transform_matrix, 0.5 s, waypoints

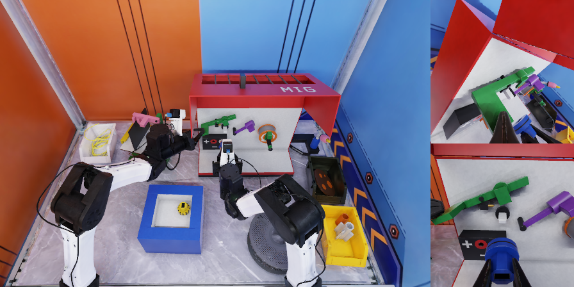R 451 -104 161, 100 2 -4, 2 -100 2, 24. L 500 -16 208, 65 -75 -11, -56 -58 59, 0. Camera -127 -58 873, 65 -1 -76, -1 -100 0
right matrix: 0.043 0.020 0.999 0.451 0.020 -1.000 0.020 -0.104 0.999 0.019 -0.044 0.161; gripper: 0.024
left matrix: 0.504 -0.564 0.654 0.500 0.318 -0.583 -0.748 -0.016 0.803 0.585 -0.114 0.208; gripper: 0.000

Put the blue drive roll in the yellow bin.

right matrix: 0.170 0.081 0.982 0.409 0.111 -0.992 0.063 -0.148 0.979 0.098 -0.177 0.159; gripper: 0.013
left matrix: 0.494 -0.573 0.654 0.478 0.320 -0.580 -0.749 -0.014 0.809 0.579 -0.103 0.233
